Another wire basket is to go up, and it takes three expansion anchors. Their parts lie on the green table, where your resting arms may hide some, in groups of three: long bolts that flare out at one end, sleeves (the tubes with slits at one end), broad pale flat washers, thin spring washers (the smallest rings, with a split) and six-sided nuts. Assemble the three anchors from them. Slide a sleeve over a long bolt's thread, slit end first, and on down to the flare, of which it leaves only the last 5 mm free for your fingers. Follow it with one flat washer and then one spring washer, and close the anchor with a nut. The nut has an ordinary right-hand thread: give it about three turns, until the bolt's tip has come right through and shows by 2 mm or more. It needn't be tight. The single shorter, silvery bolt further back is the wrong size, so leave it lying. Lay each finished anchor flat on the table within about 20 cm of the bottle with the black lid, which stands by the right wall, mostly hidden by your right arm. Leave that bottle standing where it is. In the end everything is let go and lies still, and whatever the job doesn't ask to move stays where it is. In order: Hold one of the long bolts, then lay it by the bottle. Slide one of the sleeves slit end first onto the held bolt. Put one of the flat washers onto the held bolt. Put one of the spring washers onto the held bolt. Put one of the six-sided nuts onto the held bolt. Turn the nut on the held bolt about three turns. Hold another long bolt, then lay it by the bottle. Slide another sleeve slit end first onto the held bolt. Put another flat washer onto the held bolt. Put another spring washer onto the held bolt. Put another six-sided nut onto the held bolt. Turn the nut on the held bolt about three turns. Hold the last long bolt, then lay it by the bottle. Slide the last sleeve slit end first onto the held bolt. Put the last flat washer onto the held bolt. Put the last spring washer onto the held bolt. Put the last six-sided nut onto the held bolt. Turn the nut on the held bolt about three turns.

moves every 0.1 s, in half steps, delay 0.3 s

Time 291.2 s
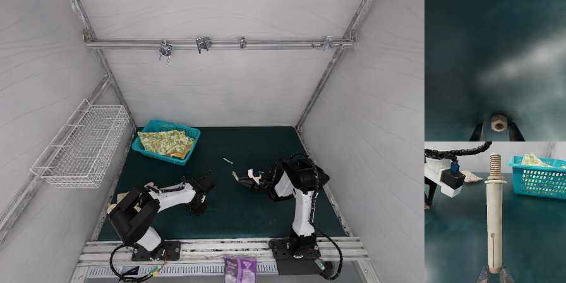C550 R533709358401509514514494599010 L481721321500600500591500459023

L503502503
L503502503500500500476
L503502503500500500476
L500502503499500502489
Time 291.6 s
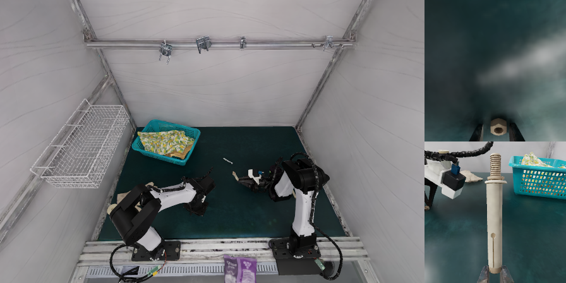C550 R533709358401509514514494599010 L481722321500600500591500459018

L502502501499500502489
L502502501500500500489
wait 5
L514462511500494497490
L526424522498490493490
L548392540496482486490
L560382547495476481490
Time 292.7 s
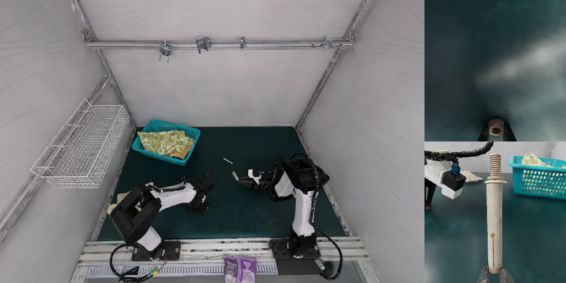C550 R533709358401509514514494599010 L481721321500600499591500459012

L558386540491472480490
L553396533484470482490
L553398533483470480490
L556396536484468479490
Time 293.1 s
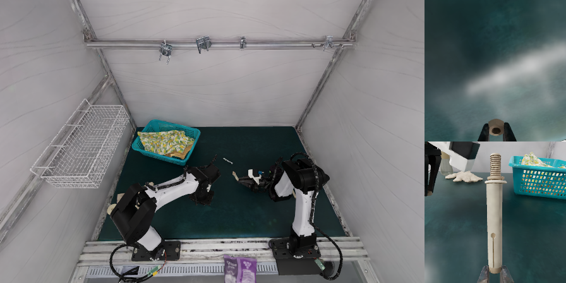C550 R533709358401509514514494599010 L492704331510599503594492467012

L564404542485468477490
L571414549484466476490
L569440552484470479490
L564462551485472480490
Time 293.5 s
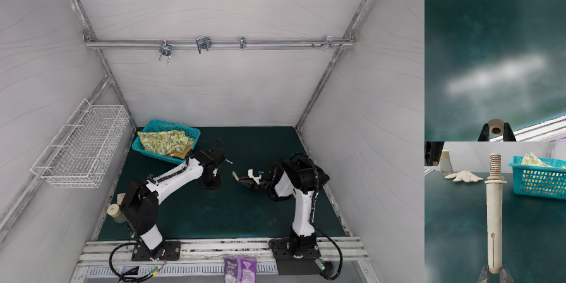C550 R533709358401509514514494599010 L504687341521598502596480483012

L555474546487476481490
L538478529492482485490
L534478528494486485490
L532480527494486485490
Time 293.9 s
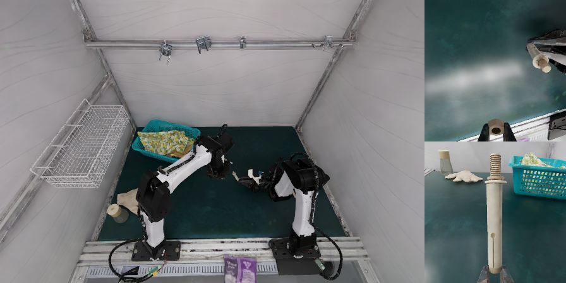C550 R533709358401509514514494599010 L515683349528596500596472496012

L539480532497488485490
L533486530496490486490
L528484526497492487490
L523482522499492486490
